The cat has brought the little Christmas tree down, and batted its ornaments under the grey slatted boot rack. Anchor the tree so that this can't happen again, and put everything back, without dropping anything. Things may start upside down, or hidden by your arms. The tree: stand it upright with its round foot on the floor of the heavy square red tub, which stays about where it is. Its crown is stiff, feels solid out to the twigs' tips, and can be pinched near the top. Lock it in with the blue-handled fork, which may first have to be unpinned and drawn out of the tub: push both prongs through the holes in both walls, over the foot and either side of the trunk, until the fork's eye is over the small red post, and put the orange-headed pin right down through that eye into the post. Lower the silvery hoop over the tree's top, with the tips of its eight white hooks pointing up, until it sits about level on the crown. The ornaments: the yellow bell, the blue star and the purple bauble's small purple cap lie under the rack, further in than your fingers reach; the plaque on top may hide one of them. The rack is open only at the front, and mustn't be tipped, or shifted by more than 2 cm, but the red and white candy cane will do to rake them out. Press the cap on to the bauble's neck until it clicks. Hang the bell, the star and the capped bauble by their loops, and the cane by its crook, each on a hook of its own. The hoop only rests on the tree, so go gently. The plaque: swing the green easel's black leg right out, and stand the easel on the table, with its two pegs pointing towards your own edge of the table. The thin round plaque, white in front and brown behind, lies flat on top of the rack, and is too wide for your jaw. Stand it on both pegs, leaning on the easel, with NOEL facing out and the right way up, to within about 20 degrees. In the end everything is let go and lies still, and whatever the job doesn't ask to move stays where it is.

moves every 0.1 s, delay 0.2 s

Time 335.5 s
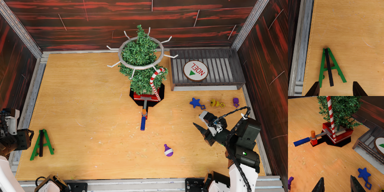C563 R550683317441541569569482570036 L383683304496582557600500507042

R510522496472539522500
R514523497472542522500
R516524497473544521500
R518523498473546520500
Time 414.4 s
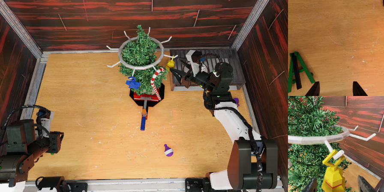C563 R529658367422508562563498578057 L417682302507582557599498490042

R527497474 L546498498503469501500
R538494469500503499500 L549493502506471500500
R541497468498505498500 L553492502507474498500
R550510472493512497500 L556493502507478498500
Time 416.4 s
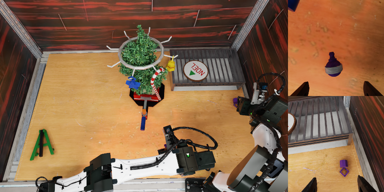C563 R613699347507560580599504489057 L524708293494588547596492527070

R507521520503501496500 L492507499501498507500
R506513516504501497500 L490505499501499507500
R505508513504501497500 L491504499502499507500
R503503509503500498500 L490505499501499507500
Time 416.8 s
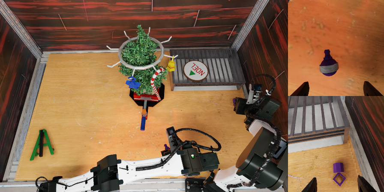C563 R616712353511561579599501486057 L527709292493588547595492529070

R502502506 L490505499501499507500
R500500503 L489505500501499507500
R499500503 L489504500502500506500
R499499502 L490505500502500506500
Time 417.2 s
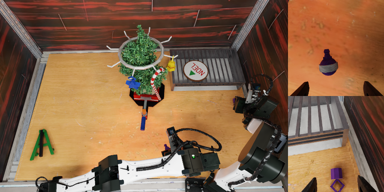C563 R617713355512559580599500486057 L527710292492588547595493529070

L490505500502500506500
L491502500502500505500
L491502500502500505500
L491502500502500505500
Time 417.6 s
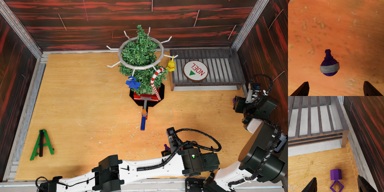C563 R617713355512558580599499486057 L526710292491588546595494529070

L491502500502500505500
L491502500502500505500
L492501500502499505500
L493499501502499504500
L495499503502499503500
L497499504
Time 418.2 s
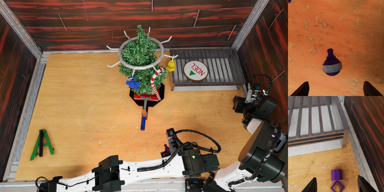C563 R617713355512558580599499486057 L525711291489588546596496529070

L498499504
L499499504
L499500504
L499500504
L499500504
L499500504
L499500504
L499500504
L499500504
L499500504
L499500504
L499500503
L499501503
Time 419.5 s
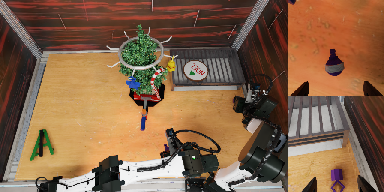C563 R617713355512558580599499486057 L524710291488588546595497530070

L499501503
R500502501 L499501503
R500505502 L499501503
R501511504500499500500 L499501503
R501515505 L499501503
R502518507501498499500 L499501503
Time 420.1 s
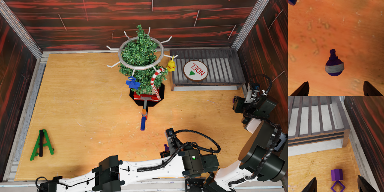C563 R617714355512559580599500486057 L524710291488588547595497530070

R501517508502497499500 L500501502
R501514508502497498500 L500501502
R500512509503496498500
R500508509503496498500
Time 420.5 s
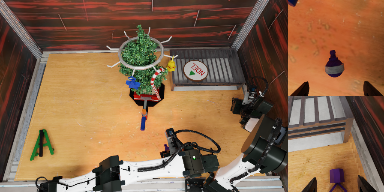C563 R617722356510560579599501486057 L524711291488587547595497530070

R500507509503496498500
R500504508503496498500
R500502508503496497500
R500501507503496497500
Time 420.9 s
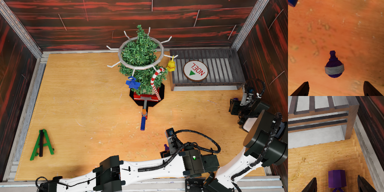C563 R617727358509560579599502487057 L524711292487587548595498530070

R500500506502496498500
R499499505502497498500
R499498504502497498500
R499498502501497498500
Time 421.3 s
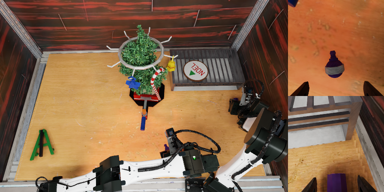C563 R618729359508559580599501489057 L524711292487587548595498530070

R499499501501497499500
R498499501501497499500
R499499501
hold
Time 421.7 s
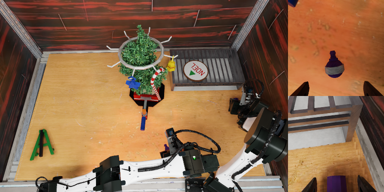C563 R618728360508559581599501489057 L524711292487587548595498530070

hold
R500499501501498499460
R500499501501498498460
R500499501500498499462
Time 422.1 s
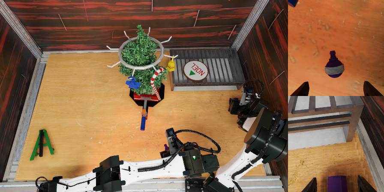C563 R617728360508559581599501490038 L524711292487587548595498530070

R500499500500499499476
R500499500500499499476
R500500500500499499476
hold
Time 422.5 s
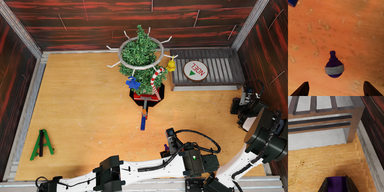C563 R618728360508558581600500490024 L524711292487587548595498530070

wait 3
L500503500
L499507501
L499514502
L498521502500499500500
L500521503
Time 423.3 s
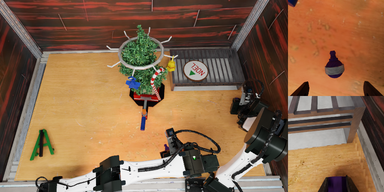C563 R618728360508558581600499491024 L524712292487587548595498530070

L503520504500498497500
L504518505500498496500
L504517506500497495500
L501519506500497497500
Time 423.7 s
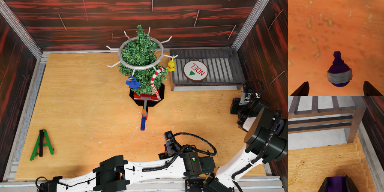C563 R617728360507558581600499491024 L523719291484587547595501530070

L501518505500497497500
L502515504500498497500
L500516503
L499514503
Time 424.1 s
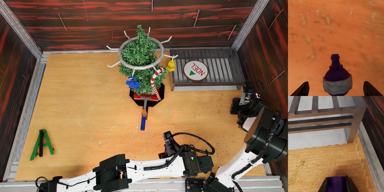C563 R617728360507558581600499491024 L523725293485587547595499532070

L499512503
L500508503
L500506502
L499506502
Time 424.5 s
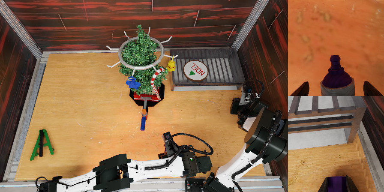C563 R617728360507558581600499491024 L523727293485587547595498533070

L498506502
L498506502
L497506502
L497505502
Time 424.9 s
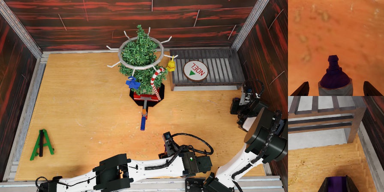C563 R617728360507558581600499491024 L523727293486587548594497533070

L497505502
L497505502
L497505501
L497505501
L498504501
L499503501
L499503501
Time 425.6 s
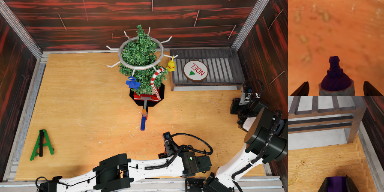C563 R617728360507558581600499491024 L523728293486587548594498533070

L499503501
L498503501
L498503501
L499502500
L500501500
hold
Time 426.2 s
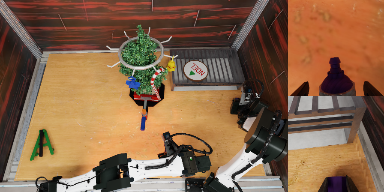C563 R617728360507558581600499491024 L523728293485587547594498533070

L500501500499499500460
L500501500500499500460
L500501500500499500460
L500500500499500500460
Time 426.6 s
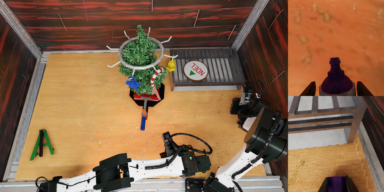C563 R617728360507558581600499491024 L523729293485587547594498533047

L500500500499500500460
L500500500499500500460
hold
hold
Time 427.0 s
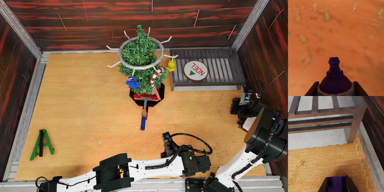C563 R617728360507558581600499491024 L523729294485587547594498534043

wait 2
R499491497 L500492500
R499482494 L500485500
R498460487 L499468499500501500490
R496439481 L498455498500503501490
R489432473500497501490 L492453498503510504490
R481442467498493503490 L488454498506518507490
R463468460493486507490 L482461499510527511490
